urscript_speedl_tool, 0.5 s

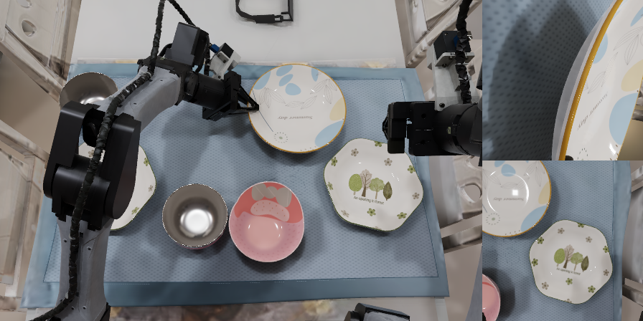R 265 539 277, -2 88 48, 100 0 4, 93. L 47 786 442, 83 56 3, 56 -83 -4, 4. Camera 850, 3 92 38, 100 -3 0

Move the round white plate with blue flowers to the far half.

speedl(in_tool([0.000, 0.000, 0.000, 0.00, 0.00, 0.00]), a=5) # right
rq_move(0) # right
speedl(in_tool([-0.001, -0.003, 0.001, 0.00, 0.01, -0.01]), a=5) # left
rq_move(255) # left
